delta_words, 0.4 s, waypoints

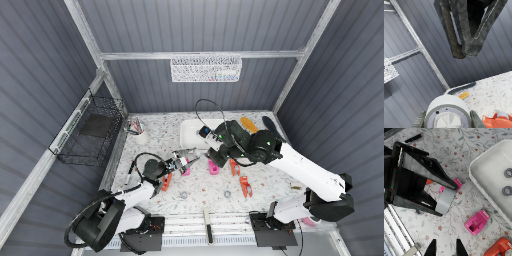R 60 555 320, -53 77 35, 59 3 81, 19. L 5 608 350, 91 -23 34, 41 52 -75, 43. Camera 886, -1 77 63, 100 1 0

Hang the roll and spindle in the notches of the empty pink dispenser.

R left 32 down 5 away 10 tipnear 5 cw 24 tipright 6 open 1 L right 0 tipaway 0 close 3
